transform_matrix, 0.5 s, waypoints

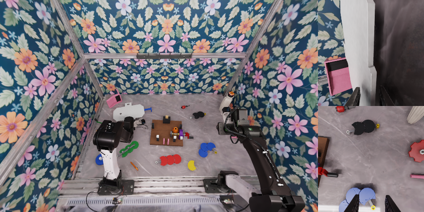R 269 -310 210, 57 0 -82, 1 -100 0, 34. L 456 284 26, 88 16 -45, -44 -9 -89, 26. Camera -119 62 883, 64 -1 -77, -1 -100 0
right matrix: 0.819 0.010 0.574 0.269 0.010 -1.000 0.003 -0.310 0.574 0.003 -0.819 0.210; gripper: 0.034
left matrix: 0.188 -0.440 0.878 0.456 -0.982 -0.091 0.164 0.284 0.008 -0.893 -0.449 0.026; gripper: 0.026

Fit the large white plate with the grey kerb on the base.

right matrix: 0.816 0.007 0.579 0.270 0.007 -1.000 0.003 -0.310 0.579 0.001 -0.816 0.210; gripper: 0.033
left matrix: 0.188 -0.415 0.890 0.456 -0.982 -0.091 0.166 0.284 0.012 -0.905 -0.424 0.029; gripper: 0.005
